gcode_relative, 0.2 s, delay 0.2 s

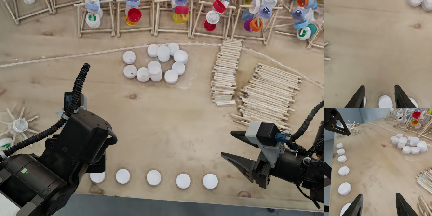R 237 -144 80, 35 86 -36, 90 -42 -11, 48. L 223 157 79, 47 8 -88, 11 -99 -3, 43. Camera 107 -9 699, 31 2 -95, 7 -100 0

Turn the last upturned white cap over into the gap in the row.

M2
